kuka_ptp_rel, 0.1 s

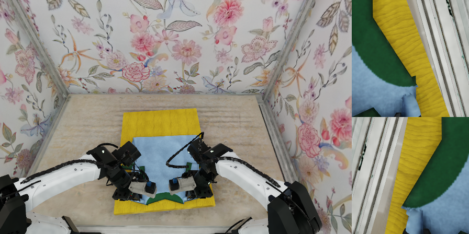R joints 35 78 53 -63 -28 -70, 137 -115 99, -25 40 -88, 95 28 -14, 11. L joints -44 82 56 -57 28 58, 129 71 99, -24 -40 -88, -95 27 13, 11. Camera -133 -64 877, 64 0 -77, 0 -100 0

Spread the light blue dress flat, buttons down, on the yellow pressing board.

R: PTP_REL {A1 -0.53, A2 -2.59, A3 -0.18, A4 0.51, A5 -0.51, A6 0.18}
R: GRIP(6.6)
L: PTP_REL {A1 0.19, A2 -3.52, A3 -0.75, A4 0.84, A5 -0.54, A6 -1.20}
L: GRIP(7.7)
